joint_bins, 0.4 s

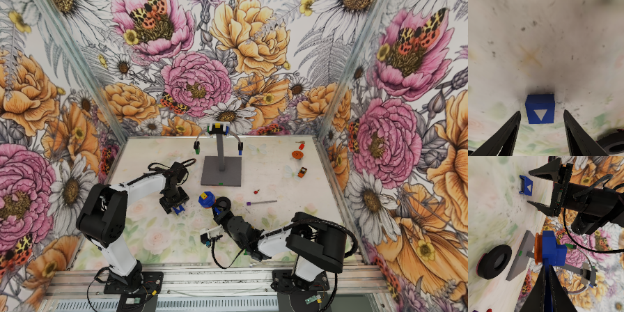R joints 64 90 23 54 25 -96, 233 12 124, 78 60 -20, 3 29 96, 7. L joints -22 103 65 -52 0 -61, 287 188 29, 1 0 -100, 63 -77 1, 63. Camera -140 -58 887, 64 -1 -77, -1 -100 0

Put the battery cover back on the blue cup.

128 128 128 128 128 128 0 128 128 128 128 128 128 170
